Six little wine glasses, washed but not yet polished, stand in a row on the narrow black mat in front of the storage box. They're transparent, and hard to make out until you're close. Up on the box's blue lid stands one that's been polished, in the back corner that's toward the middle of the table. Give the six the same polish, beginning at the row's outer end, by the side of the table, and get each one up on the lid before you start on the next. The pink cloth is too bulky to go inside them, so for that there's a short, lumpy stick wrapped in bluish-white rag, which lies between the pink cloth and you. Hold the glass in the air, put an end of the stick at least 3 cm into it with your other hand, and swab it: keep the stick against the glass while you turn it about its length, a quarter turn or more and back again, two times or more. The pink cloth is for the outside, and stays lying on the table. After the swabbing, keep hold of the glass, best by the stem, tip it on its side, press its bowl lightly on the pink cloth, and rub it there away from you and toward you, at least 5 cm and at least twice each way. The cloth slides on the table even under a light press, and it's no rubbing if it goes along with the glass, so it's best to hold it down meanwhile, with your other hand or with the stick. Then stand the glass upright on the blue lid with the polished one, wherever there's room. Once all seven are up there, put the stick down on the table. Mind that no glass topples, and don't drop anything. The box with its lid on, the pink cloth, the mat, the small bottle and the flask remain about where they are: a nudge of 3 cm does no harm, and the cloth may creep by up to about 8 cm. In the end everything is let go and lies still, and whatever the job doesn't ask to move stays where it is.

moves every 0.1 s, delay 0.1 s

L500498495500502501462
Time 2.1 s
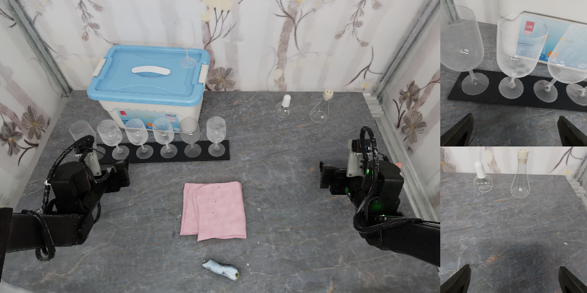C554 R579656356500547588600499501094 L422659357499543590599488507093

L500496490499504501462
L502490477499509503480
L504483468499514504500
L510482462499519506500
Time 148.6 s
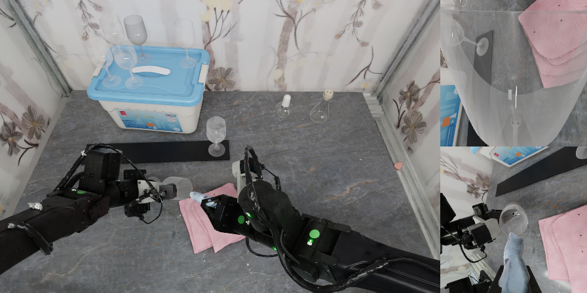C554 R491635317430551549565574516021 L461659338553570548504555416007

L507497499501502500494
L513493498502504499494
L520487496504507499494
L526482494506509498494
R496502502 L526481493506509498494
R493505504499500499490 L524483494506508498494
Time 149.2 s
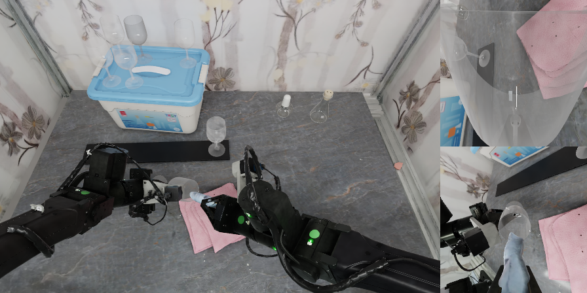C554 R491635317430551549565574516021 L468655336558567547498558419007

R492506507 L517488496504505499494
R493505509499501498490 L511492498503503499494
R501502515499503499490 L505494500
R508500520500506500490 L502496502
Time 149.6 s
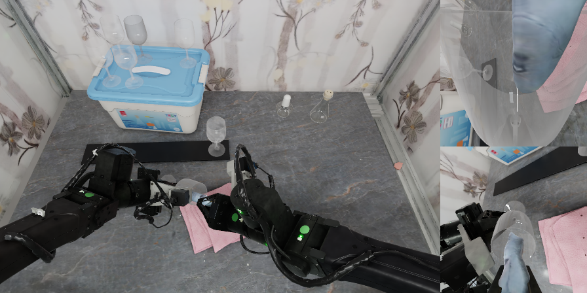C554 R488637319431553549567573515021 L472653334561565545495560420007

R514501522500507500490 L502496502
R516502523499507499490 L502497502
R513505517515493486490 L502497502
R512506513531480473490 L502497502
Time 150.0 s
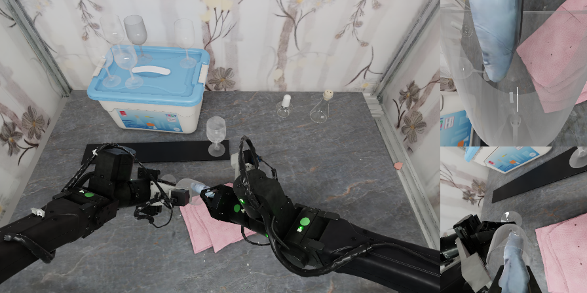C554 R490636324432552552567572515021 L472652335561564546495561421007

R515509512544470461490
R516510513551465455490
R518510515555463451490
R519509516557462450490 L499502498
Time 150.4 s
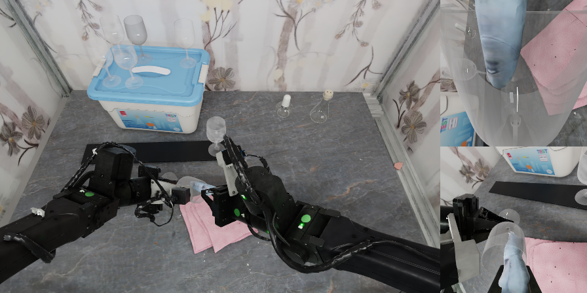C554 R491636324433552552573538557021 L473651335562563547496562422007

R519508517558462449490 L499503497
R519507518558462448490 L499503497
R518505519559463448490 L499504497
R518502520559463448490 L499504497
